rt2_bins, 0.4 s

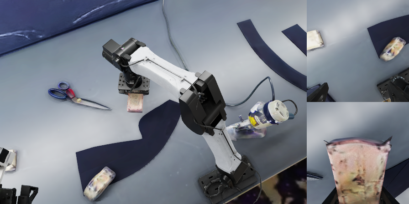R 403 -60 82, -1 0 -100, -47 -88 0, 59. L 215 338 223, 25 -16 -95, -50 -87 1, 94. Camera 66 25 801, 35 -16 -92, -42 -91 0

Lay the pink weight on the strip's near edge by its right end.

0 100 115 125 127 128 110 205 128 128 128 128 128 128 1
